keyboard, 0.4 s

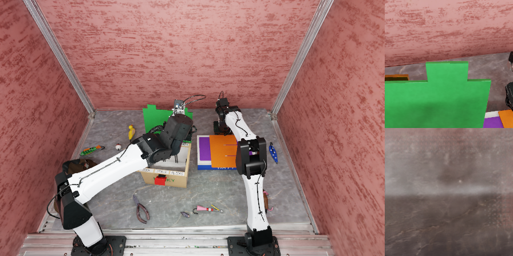R 164 830 645, 0 96 28, 100 -1 1, 39. L -37 565 497, 13 39 91, 99 1 -14, 11. Camera 892, 1 77 63, 100 -1 0

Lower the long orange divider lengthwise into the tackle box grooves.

R> r1 s9 L> x1
